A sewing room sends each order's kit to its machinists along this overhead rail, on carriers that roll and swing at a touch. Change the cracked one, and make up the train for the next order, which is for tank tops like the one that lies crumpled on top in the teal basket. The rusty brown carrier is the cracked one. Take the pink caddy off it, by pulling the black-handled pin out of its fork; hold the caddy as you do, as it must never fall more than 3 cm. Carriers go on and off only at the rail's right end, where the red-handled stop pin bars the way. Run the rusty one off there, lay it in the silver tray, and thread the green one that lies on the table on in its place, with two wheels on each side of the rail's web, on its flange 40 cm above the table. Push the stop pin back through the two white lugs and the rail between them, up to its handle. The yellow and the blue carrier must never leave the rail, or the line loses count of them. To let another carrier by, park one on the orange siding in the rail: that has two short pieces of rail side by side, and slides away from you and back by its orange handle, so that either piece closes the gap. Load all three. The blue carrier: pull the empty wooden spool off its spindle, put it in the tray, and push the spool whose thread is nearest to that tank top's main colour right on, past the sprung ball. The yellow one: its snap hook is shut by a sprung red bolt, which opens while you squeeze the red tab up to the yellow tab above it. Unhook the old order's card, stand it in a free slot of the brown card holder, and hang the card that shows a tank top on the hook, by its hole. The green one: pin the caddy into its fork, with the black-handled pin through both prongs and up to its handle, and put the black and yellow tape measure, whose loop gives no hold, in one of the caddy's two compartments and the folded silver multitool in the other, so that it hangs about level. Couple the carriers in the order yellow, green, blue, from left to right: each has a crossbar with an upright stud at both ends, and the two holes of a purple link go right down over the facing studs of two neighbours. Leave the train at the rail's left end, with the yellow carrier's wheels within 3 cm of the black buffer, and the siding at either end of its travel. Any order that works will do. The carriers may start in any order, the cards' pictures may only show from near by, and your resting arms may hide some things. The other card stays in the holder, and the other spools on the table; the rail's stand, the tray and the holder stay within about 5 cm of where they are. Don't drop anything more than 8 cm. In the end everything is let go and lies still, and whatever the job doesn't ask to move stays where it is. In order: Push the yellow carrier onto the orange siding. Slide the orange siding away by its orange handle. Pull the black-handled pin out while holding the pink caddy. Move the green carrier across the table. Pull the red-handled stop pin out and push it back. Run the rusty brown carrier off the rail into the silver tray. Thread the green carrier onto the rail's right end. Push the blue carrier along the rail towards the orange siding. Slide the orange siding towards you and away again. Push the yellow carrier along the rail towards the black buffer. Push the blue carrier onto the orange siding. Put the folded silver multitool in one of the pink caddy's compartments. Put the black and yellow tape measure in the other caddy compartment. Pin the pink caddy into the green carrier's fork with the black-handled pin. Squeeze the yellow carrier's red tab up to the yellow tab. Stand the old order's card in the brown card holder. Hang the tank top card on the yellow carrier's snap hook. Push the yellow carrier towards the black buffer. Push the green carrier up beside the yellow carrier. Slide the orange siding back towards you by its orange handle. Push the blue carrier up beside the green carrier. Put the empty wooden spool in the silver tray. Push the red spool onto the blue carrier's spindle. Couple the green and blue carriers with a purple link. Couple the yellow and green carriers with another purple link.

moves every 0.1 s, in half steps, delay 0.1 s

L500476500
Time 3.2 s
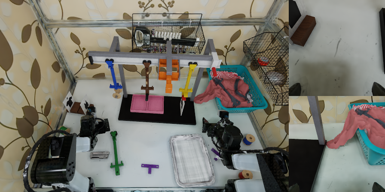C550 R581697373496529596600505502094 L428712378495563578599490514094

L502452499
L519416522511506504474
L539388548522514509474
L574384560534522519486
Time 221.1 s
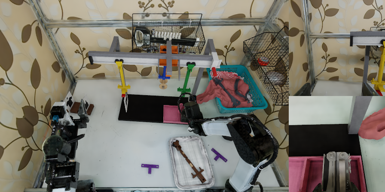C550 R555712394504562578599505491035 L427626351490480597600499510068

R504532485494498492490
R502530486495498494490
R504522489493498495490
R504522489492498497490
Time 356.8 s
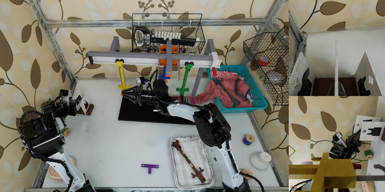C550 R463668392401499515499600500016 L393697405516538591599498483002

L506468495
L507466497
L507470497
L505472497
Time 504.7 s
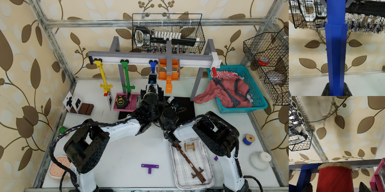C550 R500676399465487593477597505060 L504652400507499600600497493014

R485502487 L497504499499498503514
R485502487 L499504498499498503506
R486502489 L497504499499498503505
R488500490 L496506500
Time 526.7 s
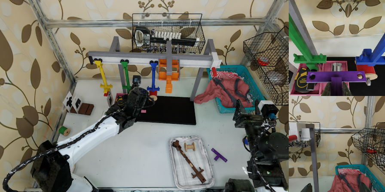C550 R590631353505482598600501495060 L485658385504545589600501495014

L515480513507502492490
L515480513507502492490
L515478513508502494490
L515478513508502494490
L515478513508502494490
L515478513507502492490
L514478511509502491490
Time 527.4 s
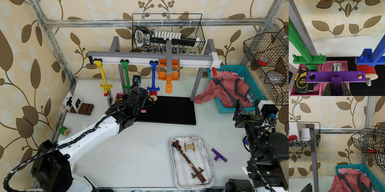C550 R590631353505482598600501495060 L486658385504546589600502494014

L512474510509502491490
L508476507508500494490
L504482505505500496490
L503490501
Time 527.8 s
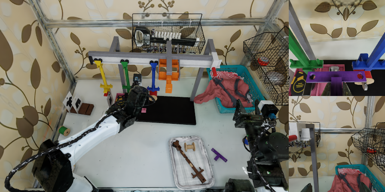C550 R590631353505482598600501495060 L487655387506542590600499494014

hold
L499506498
L499506498
L499506498
L499506498
L499506498
L499506498
L499504498
L497504499
L497506499
L497506499
L499504498
L499504498
L499504498
L497504499
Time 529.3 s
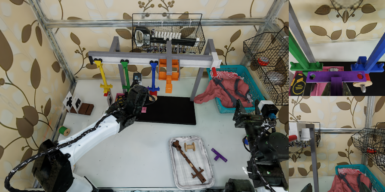C550 R590631353505482598600501495060 L487655387506542591600498494014

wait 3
L499500503502500504490
L498498505503498505490
L503496512503498512490
L508492516506500517490
L510484524509500522490
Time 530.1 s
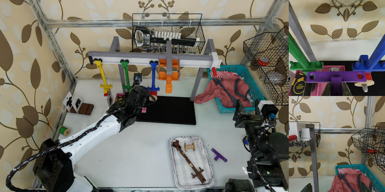C550 R590631353505482598600501495060 L487657388504543590600503494014

L507474528512500525490
L508468530512500525490
L507468528514498524490
L506470522511500517490
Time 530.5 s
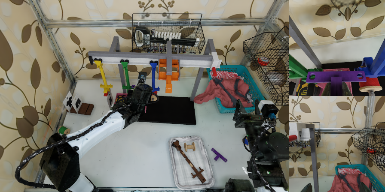C550 R590631353505482598600501495060 L488657392499542591599515494014

L505474515510500511490
L503474510509500505490
L502476508507500501490
L502476508508500498490
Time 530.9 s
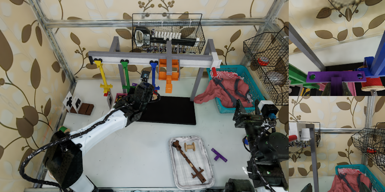C550 R590631353505482598600501495060 L489657393498541591598521493014

L503476507508498498490
L503476507508498498490
L503478505507498497490
L502484504505500497490
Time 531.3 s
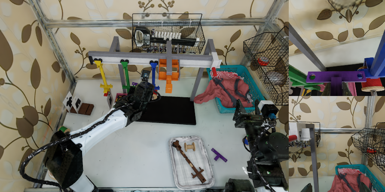C550 R590631353505482598600501495060 L489655393498539592598521494014

L501492502
L500496500
hold
hold
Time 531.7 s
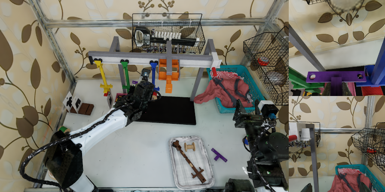C550 R590631353505482598600501495060 L489654394498538592598520494014

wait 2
L499506498
L499512498498500501490
L498520496
L496526495
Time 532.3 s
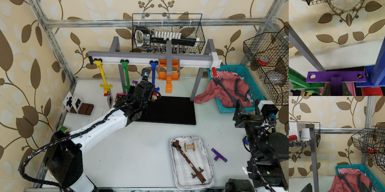C550 R590631353505482598600501495060 L489654394498538593598520494014

L496532495
L496540495495500504490
L494538496495500504490
L494534496
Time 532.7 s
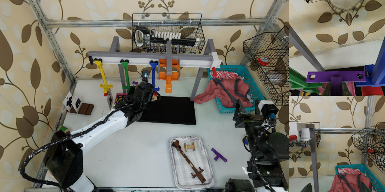C550 R590631353505482598600501495060 L489655394498537593598520494014

L491530500
L487526502496500502490
L487524502
L489524501
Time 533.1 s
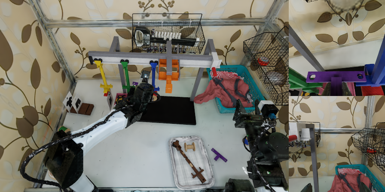C550 R590631353505482598600501495060 L489656394498537593598520494014

L489518501
L493512503496500502490
L496514500
L497514499
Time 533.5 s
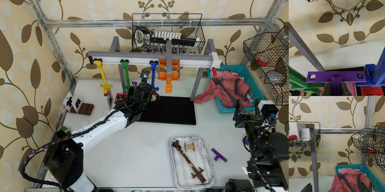C550 R590631353505482598600501495060 L488656394498537593598520494014

L497512499
L497512499
L497514499
L497512499
L497512499
L497512499
L497512499
L499512498
L499512498
L499510498
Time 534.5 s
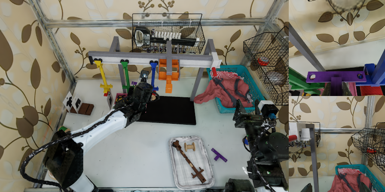C550 R590631353505482598600501495060 L488656395498537593598520494014

L499508498
L500504500
L500504500
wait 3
L500502500500500496490
L500500500501500493490
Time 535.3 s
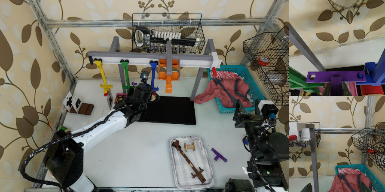C550 R590631353505482598600501495060 L488657394498538592598520494014

L500502500500500491490
L500498500500500487490
L500496500501500484490
L500498500502500481490
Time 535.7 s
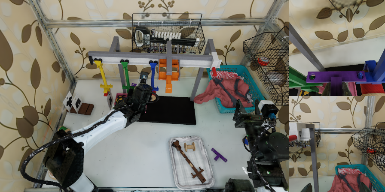C550 R590631353505482598600501495060 L488659394499539592598518493014

L500498500503500479490
L501500497502500477490
L500502496499500476490
L499504494499500476490
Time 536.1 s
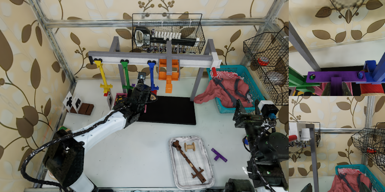C550 R590631353505482598600501495060 L488660395502539592600508494014

L498504492499502480490
L498504492498502483490
L498502492498502492490
L498500492
